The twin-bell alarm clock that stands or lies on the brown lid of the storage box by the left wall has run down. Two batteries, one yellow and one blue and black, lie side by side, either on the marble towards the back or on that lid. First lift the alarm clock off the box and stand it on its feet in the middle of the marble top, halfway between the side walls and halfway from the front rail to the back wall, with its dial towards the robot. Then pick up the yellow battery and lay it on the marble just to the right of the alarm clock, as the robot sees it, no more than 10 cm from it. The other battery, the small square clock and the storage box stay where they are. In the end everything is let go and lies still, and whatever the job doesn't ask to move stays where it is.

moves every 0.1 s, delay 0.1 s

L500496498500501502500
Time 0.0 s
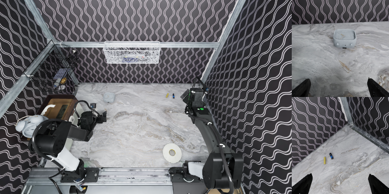C551 R574663381531552580576538446095 L416705380505540591600500494095

L500492497500501504500
L500479493500503509493
L499467489501505514493
L499457485501507519490
L499456482500508523493
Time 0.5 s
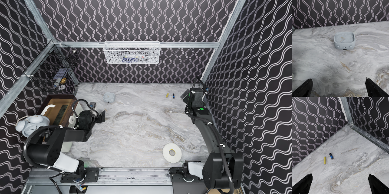C551 R574663381531552580576538446095 L415696378505538592599509491085

L499458480497509526490
L498458480496509528493
L496458478495508529489
L494459475494508529492
L490459471492507529486
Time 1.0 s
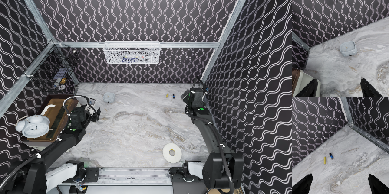C551 R574663381531552580576538446095 L415677371503537593592535483071

L487457468492506529490
L485456466491505530485
L484456464491504530490
L482457462490504530485
L481458461490503529490
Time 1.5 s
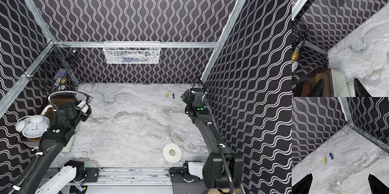C551 R574663381531552580576538446095 L410655361496540592575562477047

L475461458488501528488
L471463457487499528492
L465467454485497527489
L460470452484494526493
L457473451483493525490
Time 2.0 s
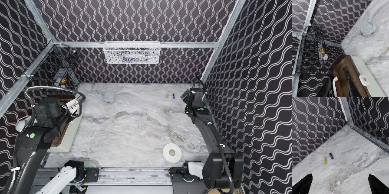C551 R574663381531552580576538446095 L401635348482545588553580470028

L458475451482493524493
L461481455482492521494
L466488461482493518500
L473494468484495514500
L474496471485494511500
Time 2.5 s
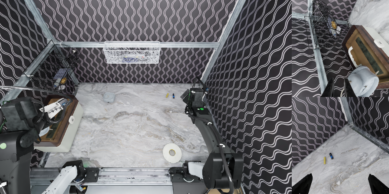C551 R574663381531552580576538446095 L384623331457550576536586464018

L477496476487495508500
L480495480489496506500
L488497487492499505500
L492497491494501504500
L493497493496501503500
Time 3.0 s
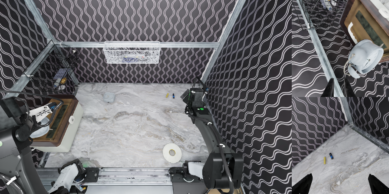C551 R574663381531552580576538446095 L374621322443555561533583456018

L492496493497499502500
L494495495497500502500
L496495497498501502500
L496495497
L496497497499500501500
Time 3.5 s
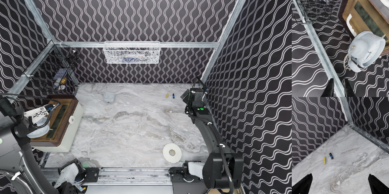C551 R574663381531552580576538446095 L370621319439556556533582453018

L496497499499500501500
L497496501
L498496500
L500495500
L502494501502502501500
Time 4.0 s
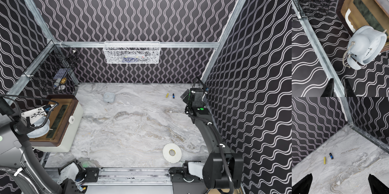C551 R574663381531552580576538446095 L368622318438558553534581451018

L503494501502502501500
L502494501
L502494501
L502496500
L501497500
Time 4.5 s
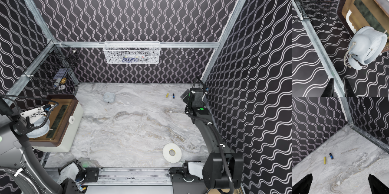C551 R574663381531552580576538446095 L368621318439557555532581452018

hold
hold
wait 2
L499502500
L498504501
L495510503501499499500
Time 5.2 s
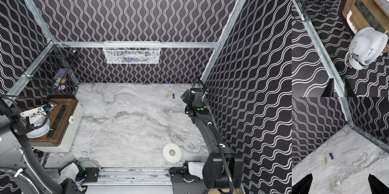C551 R574663381531552580576538446095 L368620318439556555532582452018

L492517506
L488523509500499497500
L486523513
L485519515
L487515515
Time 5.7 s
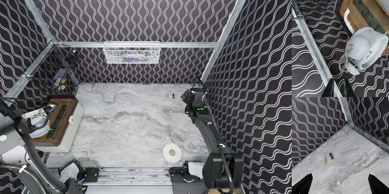C551 R574663381531552580576538446095 L365627320439558554535581453018

L489509512
L490508511
L491508510
L491511510
L492510508
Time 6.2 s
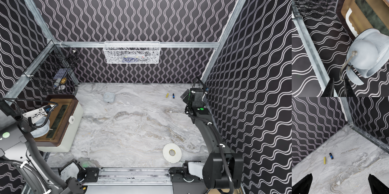C551 R574663381531552580576538446095 L362630323439556555534582454018

L492511508
L492510508
L493511507
L494510506
L495510505
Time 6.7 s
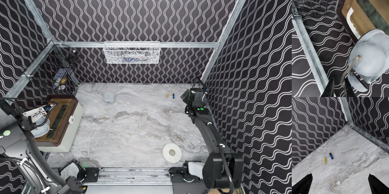C551 R574663381531552580576538446095 L360631325438556555534582454018

L496509504
L497509504
L497508503
L498508503
L498508503
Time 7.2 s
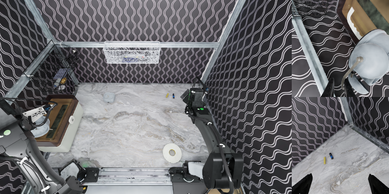C551 R574663381531552580576538446095 L359631325438556556533582454018

L498508503
L498507503
L499505502
hold
hold
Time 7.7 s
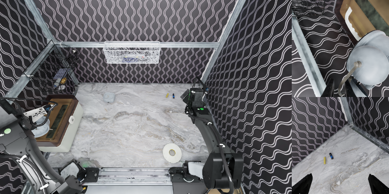C551 R574663381531552580576538446095 L358634326439558555535581453018

hold
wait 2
L501499498500500499492
L502498498500500499492
L502498498500500499485
L502498498500500499489
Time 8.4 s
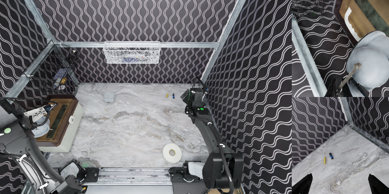C551 R574663381531552580576538446095 L358634326440558555535581453008

L503499498500500499495
L502498498500500499495
L502498498500500499495
L503497498
L503495498
L503490499
L503486500
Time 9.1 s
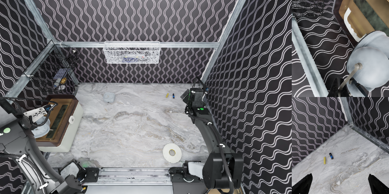C551 R574663381531552580576537446095 L359634326441560554536580452005

L506482503
L507478505503499502495
L507478506504499504495
L504479505505497505495
L502482503504496505495
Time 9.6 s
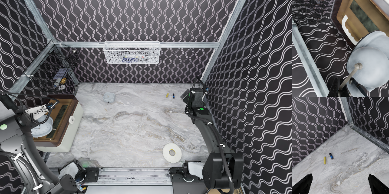C551 R574663381531552580576537446095 L363632328444563554537577448005

L499483502505495505495
L497482502505495505495
L497482502506495505495
L496482502506496505495
L495482501506497505495
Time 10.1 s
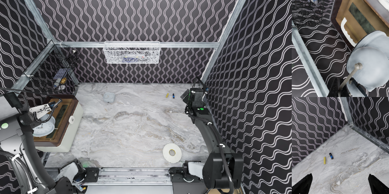C551 R574663381531552580576538446095 L365632329444564553538577448005

L494482501506497505495
L495482501506497505495
L495482502506498505495
L495484502505498505495
L496488503504498504495
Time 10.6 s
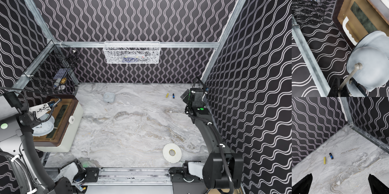C551 R574663381531552580576537446095 L365630328443562553537578450005

L497491503503499503495
L498494502503499502495
L499497501
hold
hold
